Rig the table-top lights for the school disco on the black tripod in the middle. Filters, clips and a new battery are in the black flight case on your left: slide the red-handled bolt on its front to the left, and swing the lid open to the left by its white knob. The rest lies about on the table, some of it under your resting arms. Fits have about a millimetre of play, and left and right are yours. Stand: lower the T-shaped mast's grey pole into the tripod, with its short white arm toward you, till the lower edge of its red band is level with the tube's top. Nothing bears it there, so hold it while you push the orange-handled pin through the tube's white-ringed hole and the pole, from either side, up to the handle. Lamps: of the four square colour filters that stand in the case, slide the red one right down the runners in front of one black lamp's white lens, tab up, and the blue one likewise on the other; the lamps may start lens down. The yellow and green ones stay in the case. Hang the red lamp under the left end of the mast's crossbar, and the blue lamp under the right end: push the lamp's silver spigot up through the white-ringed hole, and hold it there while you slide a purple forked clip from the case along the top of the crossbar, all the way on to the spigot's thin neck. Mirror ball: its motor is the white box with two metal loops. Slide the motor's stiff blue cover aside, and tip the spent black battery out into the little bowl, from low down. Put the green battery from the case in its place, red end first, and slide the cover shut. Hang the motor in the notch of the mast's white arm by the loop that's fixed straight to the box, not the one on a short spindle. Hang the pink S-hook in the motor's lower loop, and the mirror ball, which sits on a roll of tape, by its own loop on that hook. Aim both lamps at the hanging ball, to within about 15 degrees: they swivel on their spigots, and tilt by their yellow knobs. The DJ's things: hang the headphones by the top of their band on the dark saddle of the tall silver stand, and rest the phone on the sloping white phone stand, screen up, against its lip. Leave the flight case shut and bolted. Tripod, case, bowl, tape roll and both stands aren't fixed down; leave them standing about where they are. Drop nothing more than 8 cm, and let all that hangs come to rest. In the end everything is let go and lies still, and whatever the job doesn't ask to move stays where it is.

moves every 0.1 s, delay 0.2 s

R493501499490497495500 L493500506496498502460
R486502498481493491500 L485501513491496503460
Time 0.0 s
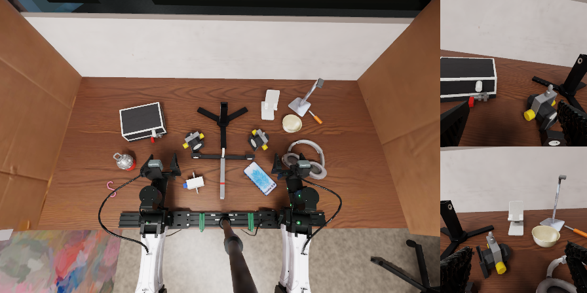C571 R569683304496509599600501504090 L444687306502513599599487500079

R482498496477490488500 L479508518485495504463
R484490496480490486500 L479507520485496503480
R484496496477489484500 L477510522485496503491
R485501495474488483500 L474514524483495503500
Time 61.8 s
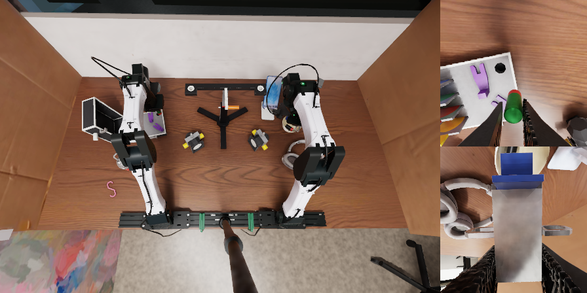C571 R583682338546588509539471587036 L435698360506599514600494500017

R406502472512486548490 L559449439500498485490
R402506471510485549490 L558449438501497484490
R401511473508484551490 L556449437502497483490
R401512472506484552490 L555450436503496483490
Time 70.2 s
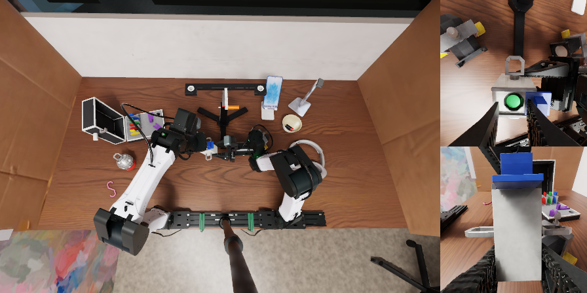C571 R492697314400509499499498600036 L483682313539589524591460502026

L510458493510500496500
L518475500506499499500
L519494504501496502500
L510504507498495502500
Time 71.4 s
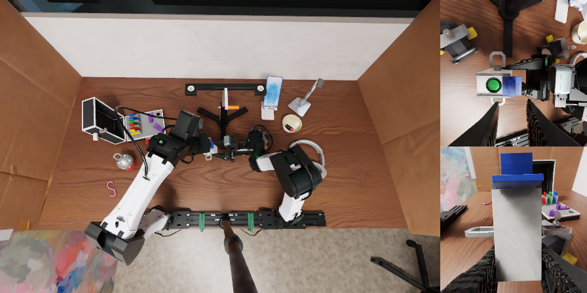C571 R492697314400509499499498600036 L488674311539587531591458501026

hold
hold
L501515501499499501500
L502530500497499502500
L502539498495499503500
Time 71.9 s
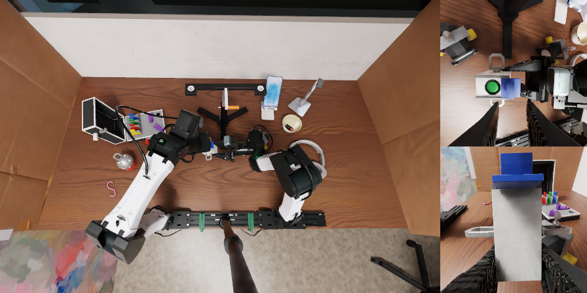C571 R492697314400509499499498600036 L488673313540585533590457500026

L502541496493500503500
L494527496496501501500
L486517494498501500500
L482514493
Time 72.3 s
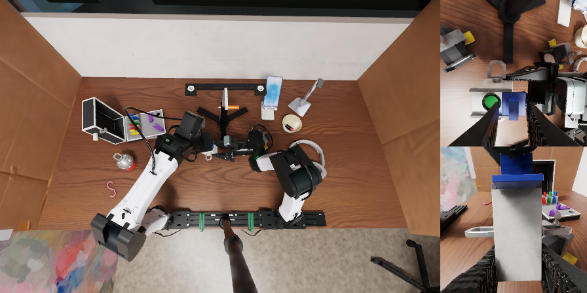C571 R492697314400509499499498600036 L489682315539586532591458502026

L480513493
L480511495
L481508498501501502500
L486506498
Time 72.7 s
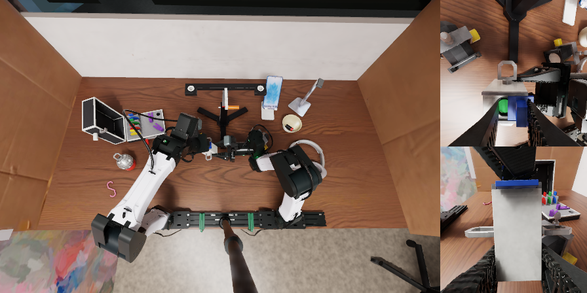C571 R492697314400509499499498600036 L485684315541586531590457502026

L490506496
L492506495
L492506495
L492506494
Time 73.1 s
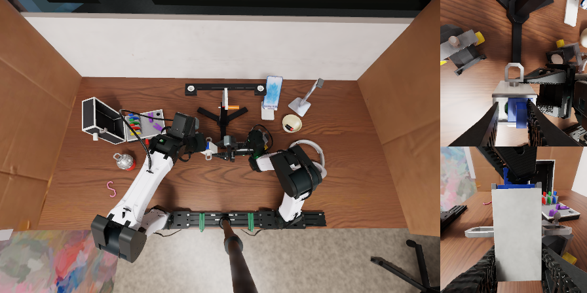C571 R492697314400509499499498600036 L484684316541586532590457501026

L492506494
L493505495
L496504496
L498504497
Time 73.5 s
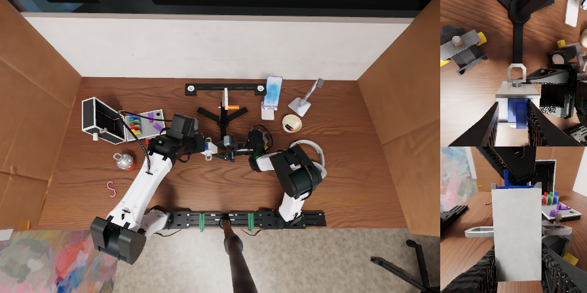C571 R492697313400508498498498600036 L482684315540586533590457501026

L498503497
L499503498
L499503499
L499503499
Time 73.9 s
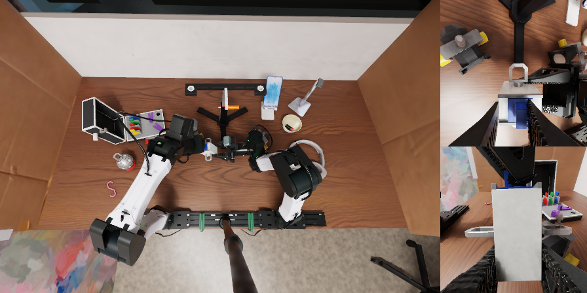C571 R492697313400508498497498600036 L482685315540586533591458501026

L499503499
L499503499
L499503499
L499503499
L499502499
L500502499
hold
hold
L502501499
L502501499
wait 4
L500485499501499500500
L500469497502500499500
L491464494502499500500
R502500503 L483461496504499500500
R510482509490507501490 L466479494501497503500
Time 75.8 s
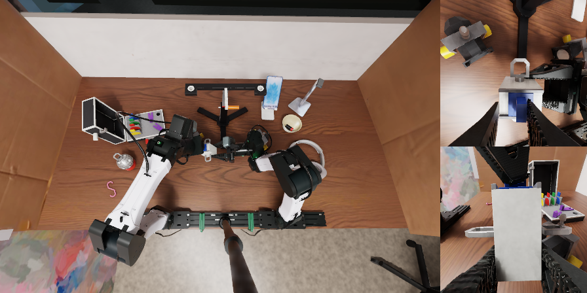C571 R491697312400508497496498600036 L480682310536589527592461504026

R518464515479513503490 L449496492498495507500
R519453509468514505490 L441508493495496509500
R516454499461512506490 L434519490491497510500
R516462492446512509490 L430521488491498508500
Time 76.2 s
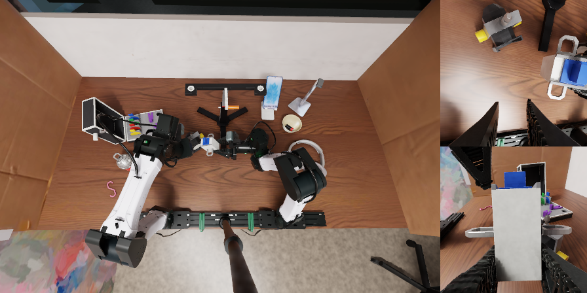C571 R496688318400505508508510599036 L464684306525595520594472517026

R519463492436513512490 L429522486491499506500
R522464493428514516490 L429519482492500504500
R523465494425515519490 L429518480494501503500
R522465499428514522490 L428516479496501502500
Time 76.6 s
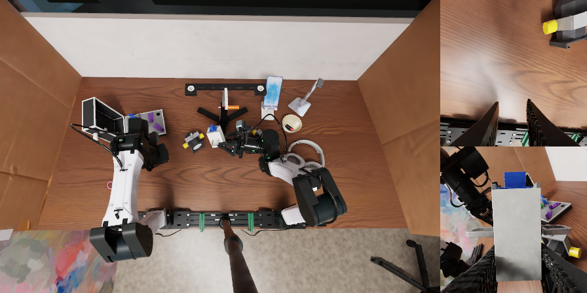C571 R502673317402502519516561578036 L437693299514599506593485532026

R520462505434513524490 L427515478498501502500
R513472517450508518490 L424510478501502504500
R506481527464503512490 L421505478503503506500
R499490527479500507490 L424504480505504508500
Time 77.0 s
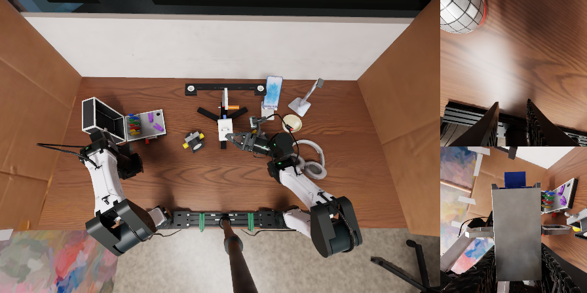C571 R509663319406499533506598521036 L412700287512599496590491543026

R494500520488497503490 L426503481505504510500
R493504508493496501490 L437504486505504510500
R495501503497497500490 L445505490505504509500
R496497499 L463514497506504506500
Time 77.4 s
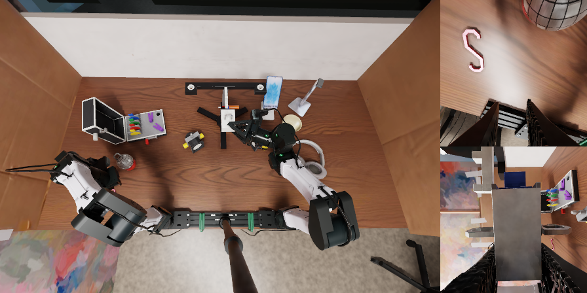C571 R510662327406500535501600501036 L390706276506600494589498546026

R496495499502497500490 L476523501506504504500
R496496498502497500490 L488523505506504503500
R496496498502497500490 L495520506505503502500
R497497498 L493509509506502502500
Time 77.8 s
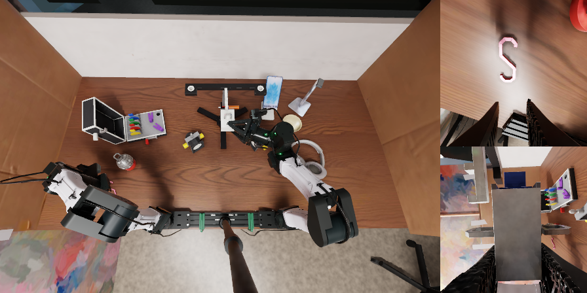C571 R509662327406501535501600500036 L382714273501600494590501544026

R497499499 L493501509506501502500
R498500499 L492498510506501502500
R498501499 L492497510506501502500
L492497510506500502500
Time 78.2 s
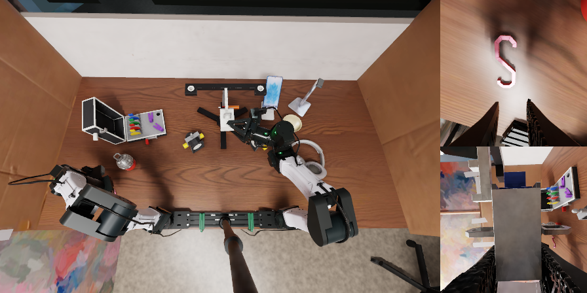C571 R509662327406500533501600500036 L382717272501600494590502543026

L492497510506500502500
L494497508505500501500
L496497508505500500500
L496497507504500501500
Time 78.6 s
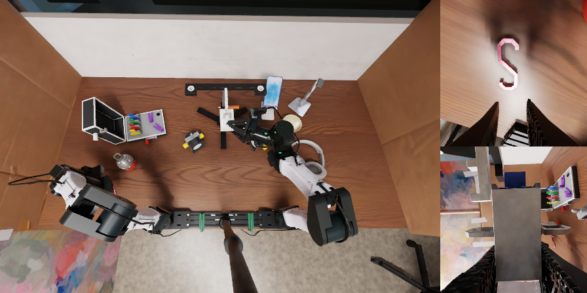C571 R509662327406500533501600501036 L381717273499600496590502543026

L496497506503500501500
L496497504
L497497502
L498498501
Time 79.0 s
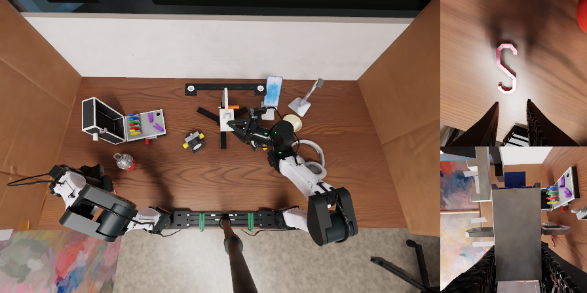C571 R509662327406500533501600501036 L381716274499600499590501543026

hold
hold
R500499507500502500490 L501510501500501500500
R500498514500504500490 L502520501
R498497516499503500490 L507527500499502498500
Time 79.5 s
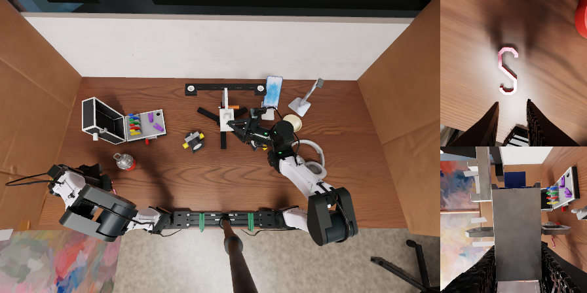C571 R509662328406500533501600501036 L379716276496600501590503543026

R497496515 L515532496498502495500
R498498510 L514523496498502496500
R499501506 L513514496498501496500
R500502503 L511508497499501497500
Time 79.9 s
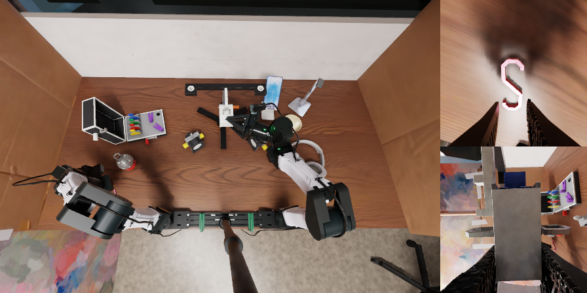C571 R508660332406500535501600502036 L379723276497600501591503542026

R500501502 L510507497499501497500
R500501502 L510507497499501497500
R500501502 L511507497498501497500
L508505498
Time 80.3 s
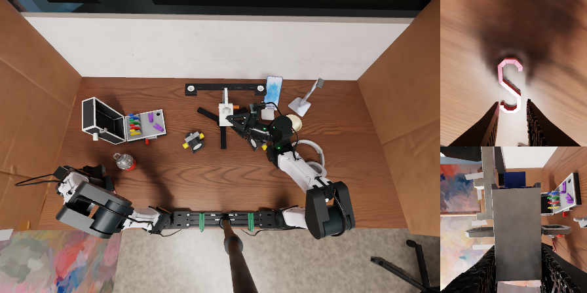C571 R508661332406500535501600501036 L380724275498600501591502542026

L505503498
L503502499
L502501499
hold
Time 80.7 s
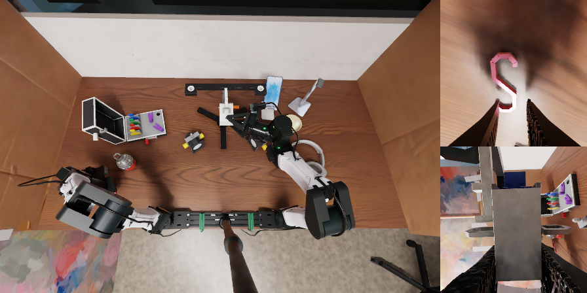C571 R508661332407501536501600501036 L381725275499600500591501542026

hold
R500500502 L500508500
R501500505 L500516500
R501501507 L501514499
R502503509499501500490 L501507499
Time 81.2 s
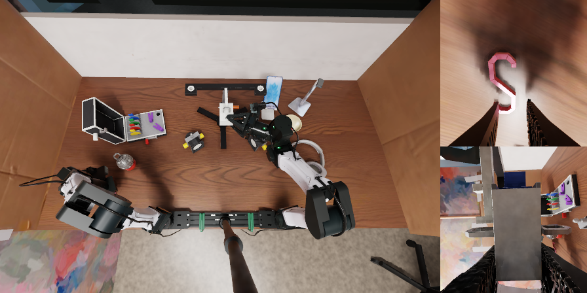C571 R508660333407500536501600501036 L381727275499600500591501541026

R502503510
R502502511 L497499501
R502502512 L498499501
R502502511 L497499501
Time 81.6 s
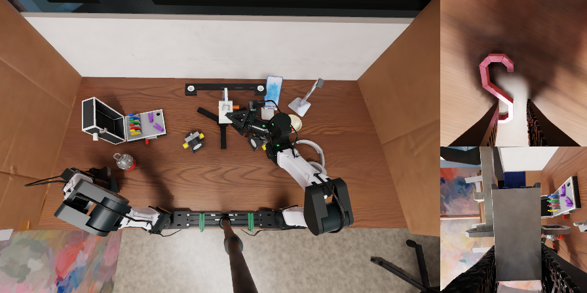C571 R508660336407500536501600501036 L382729274500600499591500541026

R503502508 L498499500
R504502505 L498499500
R504503503 L498499500
R504503503
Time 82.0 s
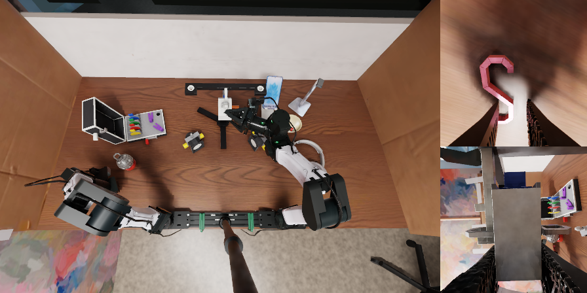C571 R507660338407500536501600501036 L382729275500600499591500541026

R504503503
R504503502
R504502501
R502501501
hold
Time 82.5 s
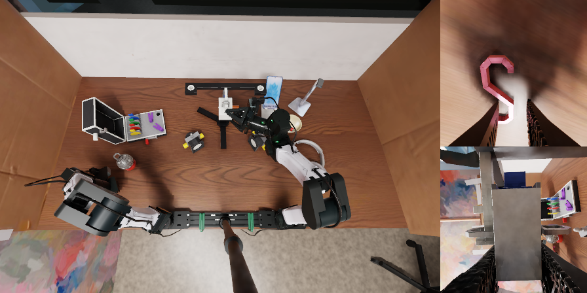C571 R508661338407501537501600501036 L382729275500600499591500541026

hold
hold
hold
hold
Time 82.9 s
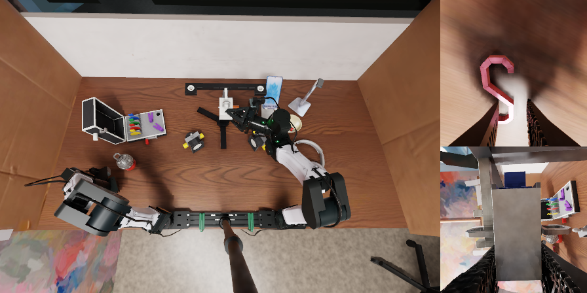C571 R508661339407501537501600500036 L382729275500600499591500541026

hold
R500503499 L499499500501500501475
R501507498498500500490 L499500500501500500475
R500509499 L500500500500500500494
R500510499
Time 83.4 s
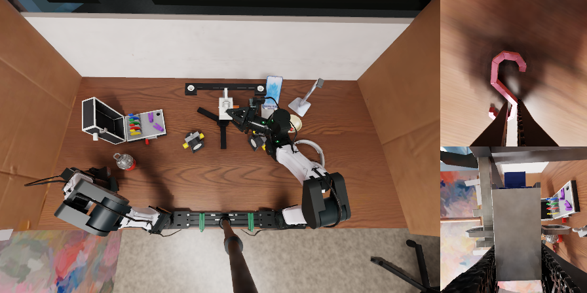C571 R508661339407501537501600500036 L381729275499600499591501541006

R501509499
R501508498
R501507497
R501507497
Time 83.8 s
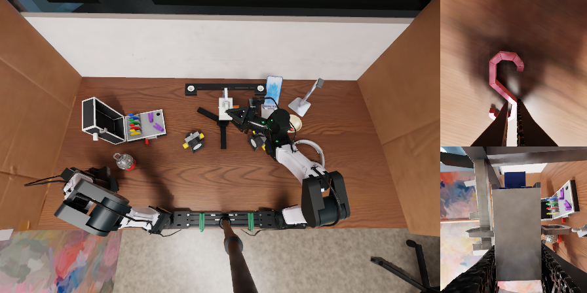C571 R508662339407501537501600499036 L381729275499600499591501541006

R501507497
R501508497
R501507498
R500505499
R500502499
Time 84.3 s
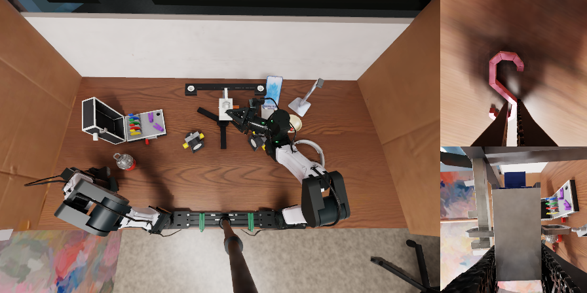C571 R508663338407501537501600499036 L381729275499600499591501541006

hold
hold
hold
hold
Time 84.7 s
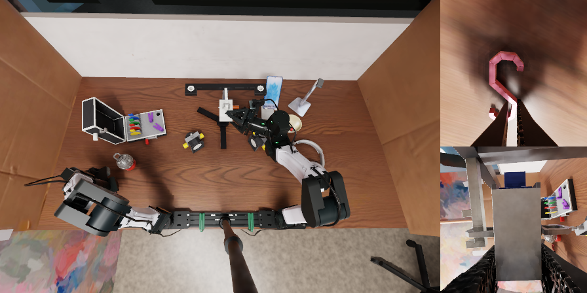C571 R508664338407501537501600498036 L381729275499600499591501541006

R500500500499500500519 L495481502502500502496
R500500500499500500519 L490463505503500505496
R500500500499500500517 L488453509505500507496
L488450512507501508496
R512495494501503500500 L500454519510503505496
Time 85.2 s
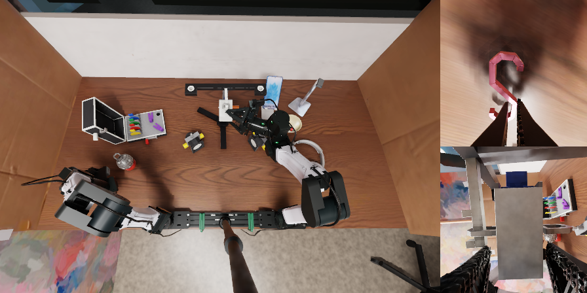C571 R508664338407501537501600498053 L381722275499600499591501541006

R523490488503506499500 L508457528514506504496
R528495488501508499500 L515454545522509505496
R525501492500507499500 L520450557528510505496
R515508496498504499500 L534455565532512501496
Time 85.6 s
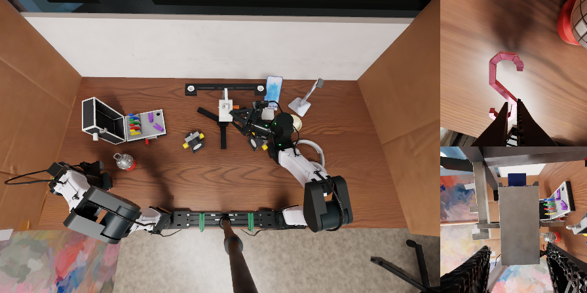C571 R514661336409501541501600499053 L383710281496600509593500537006

R507509498498502499500 L546463568533515496496
R502503498 L553467571535517494496
R501502498 L559472569534519491496
R501502498 L565474566533521488496
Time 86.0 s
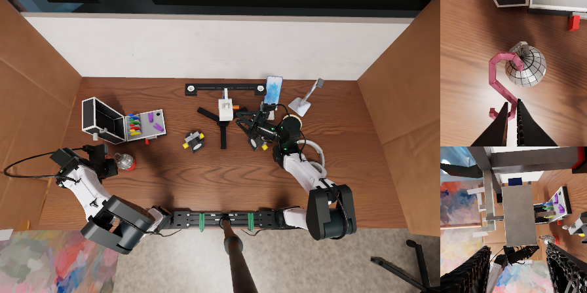C571 R517663335410502544501600498053 L394698302498592540598494520006

R501502498 L569475562531523487496
R501501498 L575481555528524484496
L578487550525526482496
L582489542522527480496
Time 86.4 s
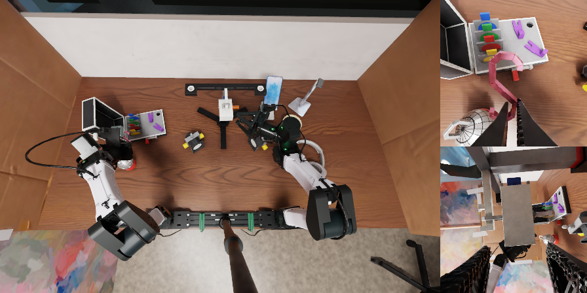C571 R518663335410502544501600497053 L415691327520569569598485487006

L585492536520529480496
L589495526517530479496
L591497518515532480496
L592499509513533480496
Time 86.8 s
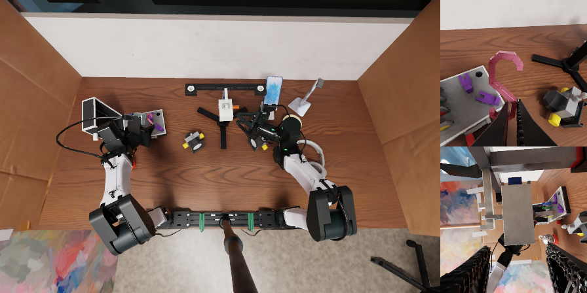C571 R518663335410502544501600498053 L441687343550544575586483452005

L591500502511534482496
L588502493510535483496
L585502487510535486496
L576500486510532488496
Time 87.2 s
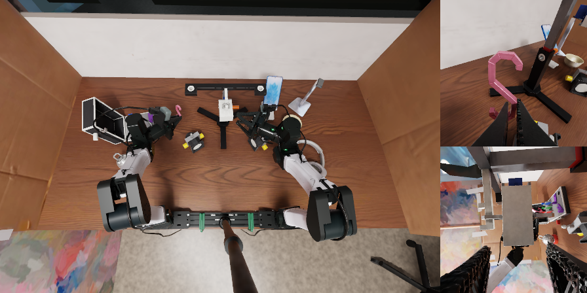C571 R518663335410502544501600498053 L470684348579518558560490421005

L568496489511529491496
L553495497509520493496
L543493505509513495496
L537496509505507497496
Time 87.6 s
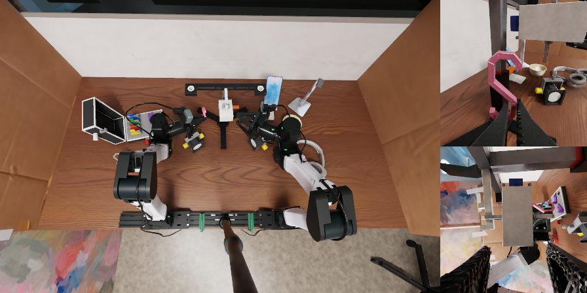C571 R518663335410502544501600498053 L492683346594502535535501406005

L536499512501503499496
L528502511499499499496
L519505512499496499496
L509504510499496500496
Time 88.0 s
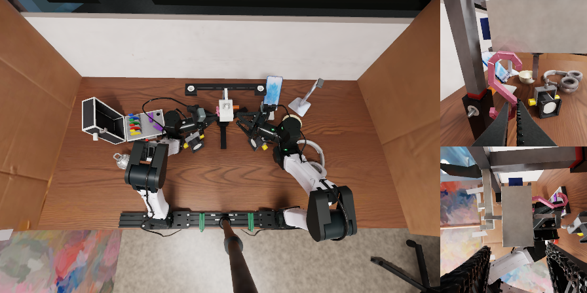C571 R518663335410502544501600498053 L502683347596500529529502404005

L504501508500497500496
L502497507
L502497505
L502497504
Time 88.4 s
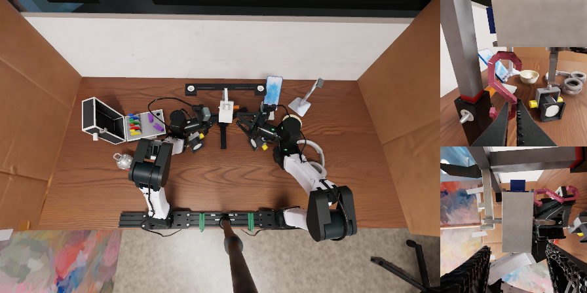C571 R518663335410502544501600498053 L504685348595501531531500405005

L502498504
L502498503
L502500502
hold
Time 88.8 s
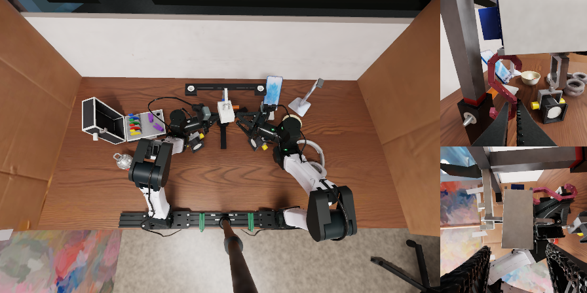C571 R518663335410502544501600498053 L504684349595501532532501405005

hold
hold
hold
hold
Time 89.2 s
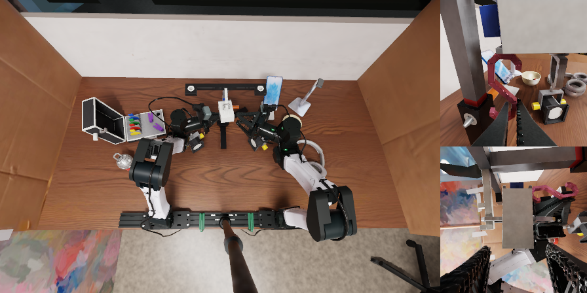C571 R518663335410502544501600498053 L505684350595501532532501405005

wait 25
L501504491498501499496
L502508482495501498496
L503509480492502497496
L504509482490502497496
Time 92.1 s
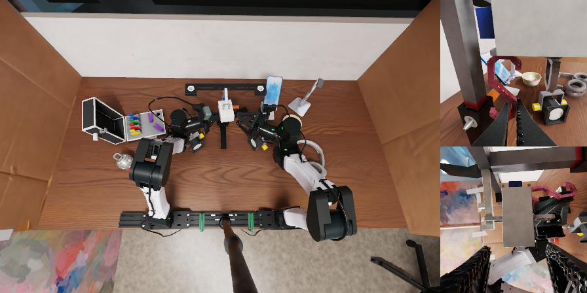C571 R518663335410502544501600498053 L505684348595499532532503405005

L502503489492501498496
L500504492493501499496
L499503494494500499496
L499503494495500499496
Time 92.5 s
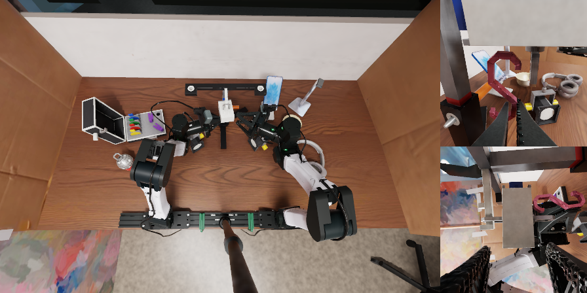C571 R518663335410502544501600498053 L506685345595499530530498405005

L499503494495500499496
L499503494496500500496
L499501495
L499498497
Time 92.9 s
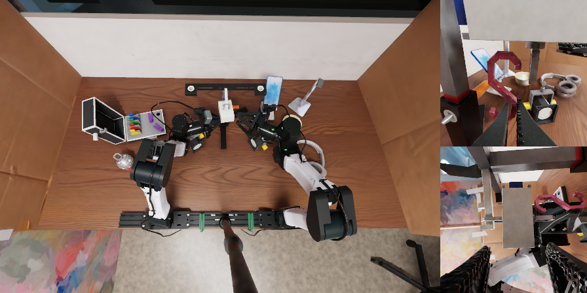C571 R518663335410502544501600498053 L506686344595500530530494405005

L499496498
L500495499
L500495499
L500496500
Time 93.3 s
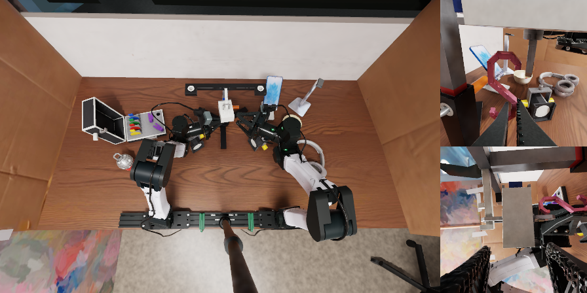C571 R518663335410502544501600498053 L506687344595500530530493405005

L500498500
hold
hold
hold
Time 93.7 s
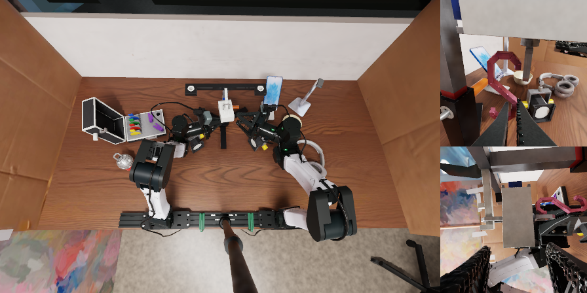C571 R518663335410502544501600498053 L506686344595500530530494405005

hold
L501499497
L502500495
L503500492
L503500492
L503499492502499501496
L502498492
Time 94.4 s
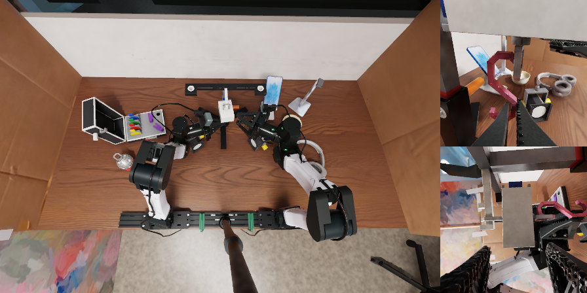C571 R518663335410502544501600498053 L507686340596501529529492405005

L501498495
hold
hold
hold
